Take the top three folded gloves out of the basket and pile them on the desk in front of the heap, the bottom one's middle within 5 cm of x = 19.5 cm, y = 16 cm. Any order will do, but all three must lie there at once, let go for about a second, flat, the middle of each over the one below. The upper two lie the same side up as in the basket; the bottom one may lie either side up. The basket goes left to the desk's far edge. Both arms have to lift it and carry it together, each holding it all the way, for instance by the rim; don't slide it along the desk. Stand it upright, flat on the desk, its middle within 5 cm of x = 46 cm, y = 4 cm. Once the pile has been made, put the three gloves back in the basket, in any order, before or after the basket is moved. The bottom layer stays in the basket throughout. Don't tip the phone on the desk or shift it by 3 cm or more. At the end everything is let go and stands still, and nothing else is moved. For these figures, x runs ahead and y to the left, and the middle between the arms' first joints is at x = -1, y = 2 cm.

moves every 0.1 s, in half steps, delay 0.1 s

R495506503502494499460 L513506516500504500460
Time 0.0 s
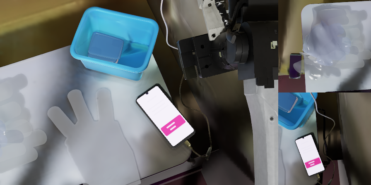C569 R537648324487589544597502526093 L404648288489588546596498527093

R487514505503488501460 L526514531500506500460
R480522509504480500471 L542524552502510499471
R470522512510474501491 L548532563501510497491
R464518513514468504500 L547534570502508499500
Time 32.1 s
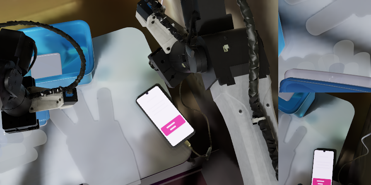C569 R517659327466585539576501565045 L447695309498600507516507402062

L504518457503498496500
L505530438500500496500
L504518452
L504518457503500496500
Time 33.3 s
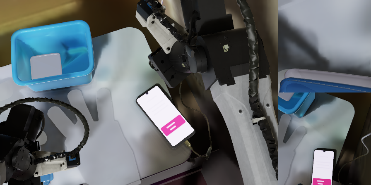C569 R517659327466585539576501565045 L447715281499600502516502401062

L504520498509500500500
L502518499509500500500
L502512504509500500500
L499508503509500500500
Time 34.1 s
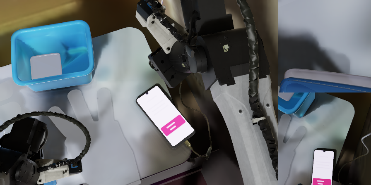C569 R517659327466585539576501565045 L448721279500600505516505401062

L499504503
hold
hold
hold
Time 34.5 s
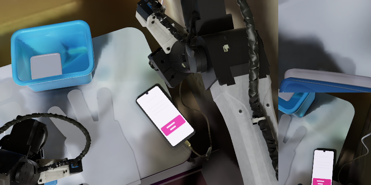C569 R517659327466585539576501565045 L448722280500600507516507402062

hold
L497502499499500503521
L497500499499500503521
L497500499499500503512
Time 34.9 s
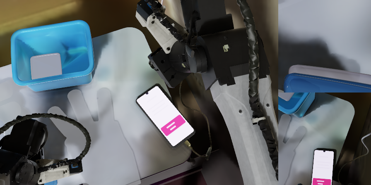C569 R517659327466585539576501565045 L448722280500600507516507402082

hold
hold
hold
L498488496496500500500
L498474496
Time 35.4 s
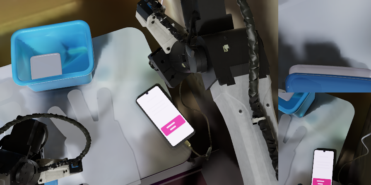C569 R517659327466585539576501565045 L448722280500600507516507402082

L499450498491500500500
L501430506492500498500
L502428508494500497500
L501436497491500496500
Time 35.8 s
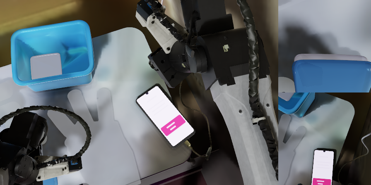C569 R517659327466585539576501565045 L448716280499600503516503401082

L499458489491500496500
L500470491495500496500
L500480496
L501482502
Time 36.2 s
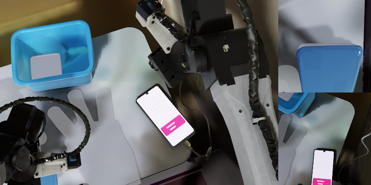C569 R517659327466585539576501565045 L448712279498600498516498401082

L503482505503500494500
L504482507505500493500
L503484510504502495500
L504490507
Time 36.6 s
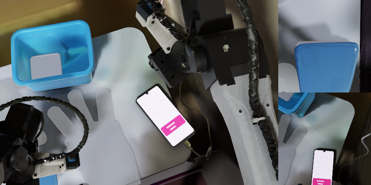C569 R517659327466585539576501565045 L448711279500600498517498401082

L502496504
hold
hold
hold
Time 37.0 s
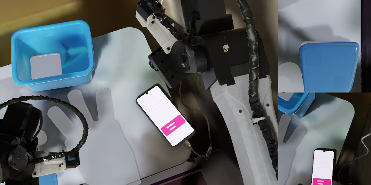C569 R517659327466585539576501565045 L448709279501600499516499401082

hold
L497520499
L494536497
L494536497
L495544496500502500500
L498544501
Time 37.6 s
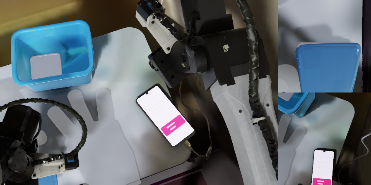C569 R517659327466585539576501565045 L447712279501600500516500401082

L499548498
L499544498
L500538500
L500534500
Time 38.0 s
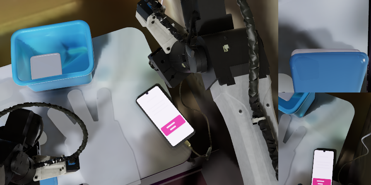C569 R517659327466585539576501565045 L447717279501600500515500401082

L500534500
L499536498
L498536496
L499530494
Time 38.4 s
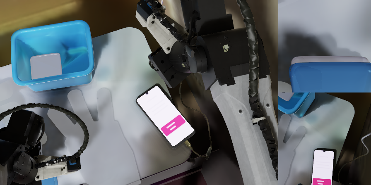C569 R517659327466585539576501565045 L447720279501600501515501401082

L499522494
L499518494
L499518494
L498518492
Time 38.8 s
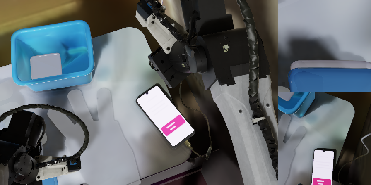C569 R517659327466585539576501565045 L447721280501600502515501401082

L497518490
L498514492
L500508496
hold
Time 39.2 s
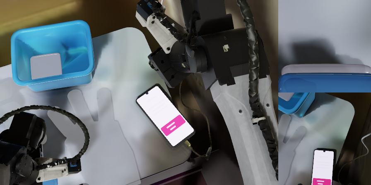C569 R517659327466585539576501565045 L447722279501600500515500401082

hold
hold
hold
L499500498498500501495
L499500498498500501495
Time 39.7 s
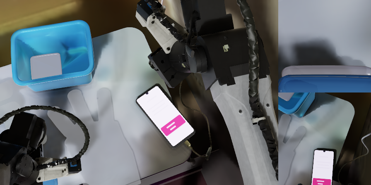C569 R517659327466585539576501565045 L447723279501600500515500401081

L499500498498500501492
L500498500500500500492
L500498500500500500492
L499498503500500500492
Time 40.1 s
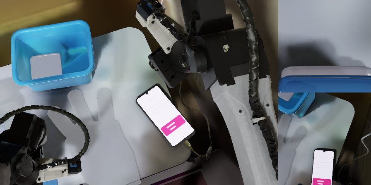C569 R517659327466585539576501565045 L447723278501600499515499401070

L499498503500500500492
L499498503500500500492
L499498503500500500492
L499498503500500500495
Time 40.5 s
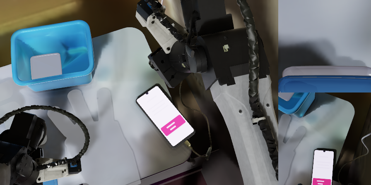C569 R517659327466585539576501565045 L447723278501600499515499401063

L499498503500500500495
L499488503500500500506
L501478502
L501450502
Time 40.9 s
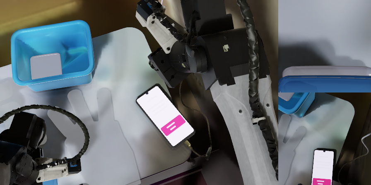C569 R517659327466585539576501565045 L447722279501600499515499401063

L500428500
L500406500
L499396494
L496394502501500502500
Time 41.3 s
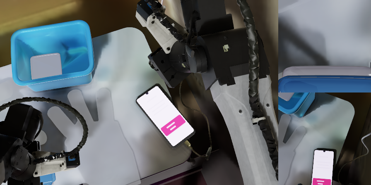C569 R517659327466585539576501565045 L448712281501600501515500401063

L496392509
L494396540504500503500
L493402563506500503500
L492432570506500506500
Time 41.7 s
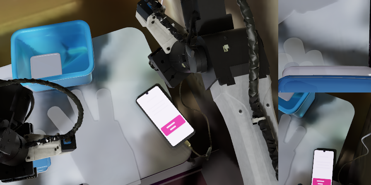C569 R517659327466585539576501565045 L448693290503600507516506401063

L492456570504500507500
L490470567504502507500
L492478548504502507500
L491480555507500505500
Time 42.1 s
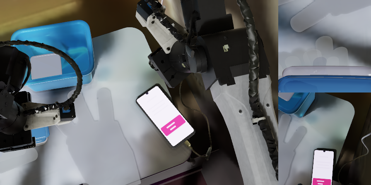C569 R517659327466585539576501565045 L448687301501600509516509402063

L493482563507500505500
L495480583512500505500
L495486566509500504500
L496490564509500504500
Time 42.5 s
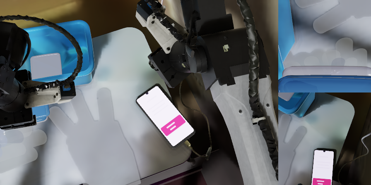C569 R517659327466585539576501565045 L448685312500599512516512402063

L496490573509500504500
L496490589512500505500
L495494566509500504500
L494494565509500504500
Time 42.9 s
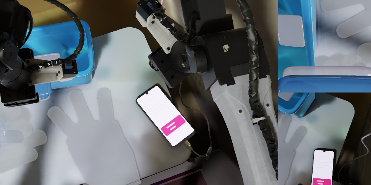C569 R517659327466585539576501565045 L448685324500599516516516403063

L493492572509500504500
L495492587512500505500
L494498565507500505500
L495506550506500506500
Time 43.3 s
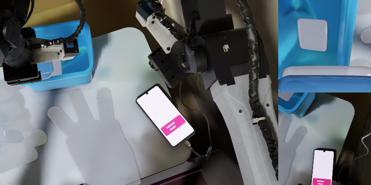C569 R517659327466585539576501565045 L448684336499598521516521404063

L496508543505500504500
L495508546505500504500
L495510541505500504500
L493510533
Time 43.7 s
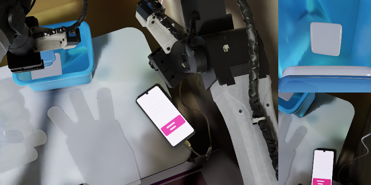C569 R517659327466585539576501565045 L448686344498597523516523404063

L495506525
L496504522
L495506521
L494508519504500503500
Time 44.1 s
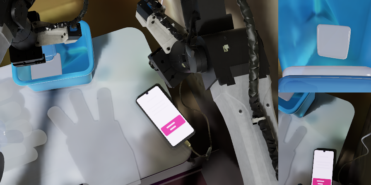C569 R517659327466585539576501565045 L448688347498597523516523404063

L494510519
L496508518
L497504515
L499502514
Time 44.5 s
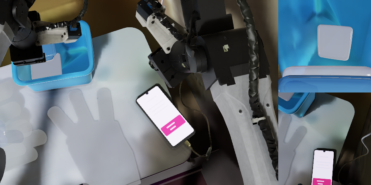C569 R517659327466585539576501565045 L448689348498598522516522404063

L498498513
L498496513
L497498511
L499498510
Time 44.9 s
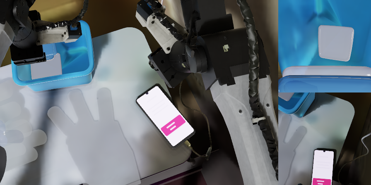C569 R517659327466585539576501565045 L448689349498597522515522404063

L498500508
L498500508
L499498507
L500498504
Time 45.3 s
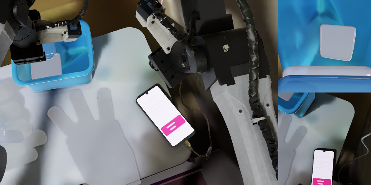C569 R517659327466585539576501565045 L447689349497597523515523404063

hold
hold
hold
hold
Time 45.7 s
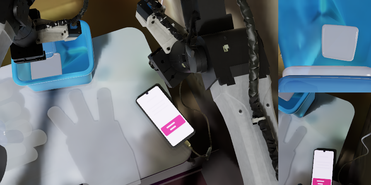C569 R517659327466585539576501565045 L447689350497597524515524404063

hold
L500520500496500500500
L498540501493500499500
L498570501486500499500
L496592502480500497500
L498582496482500496500
L500578496484500495500
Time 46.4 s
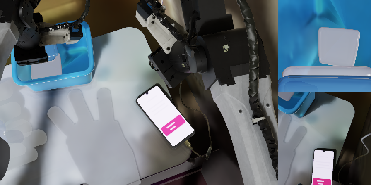C569 R517659327466585539576501565045 L447698351496598519516519403063

L502564495487500493500
L505552497490500494500
L505556493490500494500
L506556490490502494500
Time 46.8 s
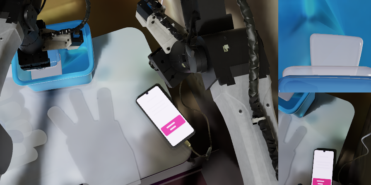C569 R517659327466585539576501565045 L446708352497599514516514402063

L505550488490502494500
L505542493493500495500
L504534491493500495500
L505532488493500495500
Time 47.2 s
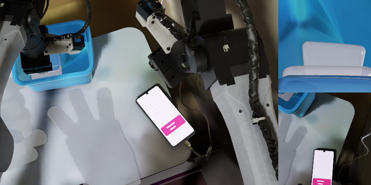C569 R517659327466585539576501565045 L446713351497599512516512402063

L505532488491500496500
L505534488491500496500
L505534488491500496500
L505530488494500497500
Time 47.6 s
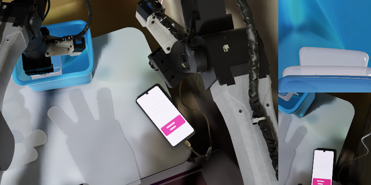C569 R517659327466585539576501565045 L446715352498599511516512402063

L505522488494500497500
L504520486494500497500
L505512488494500497500
L504512486494500497500
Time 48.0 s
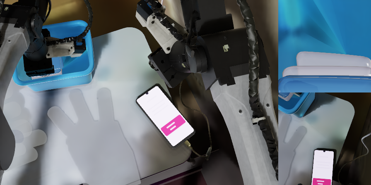C569 R517659327466585539576501565045 L446717352498599511516512402063

L504512486494500497500
L504512486494500497500
L504512486494500497500
L503508489
L501506493
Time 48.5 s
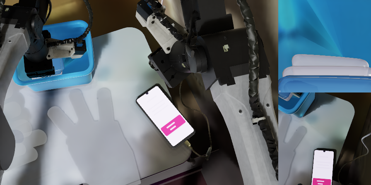C569 R517659327466585539576501565045 L447718351499600510516510402063

L500502496
L500502496
L498502496
hold
